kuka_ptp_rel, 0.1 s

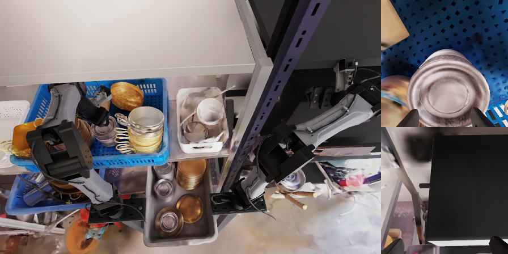R joints -65 90 97 -62 -49 -49, 270 -505 773, 84 -1 -54, -1 -100 1, 92. L joints 14 94 81 -68 6 41, 321 296 598, 17 -6 -98, -45 -89 -2, 57. Camera -175 -36 1307, 53 -3 -85, -7 -100 0

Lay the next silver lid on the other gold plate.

L: PTP_REL {A1 -0.05, A2 0.45, A3 0.44, A4 -0.22, A5 -0.09, A6 0.20}
L: GRIP(58.0)
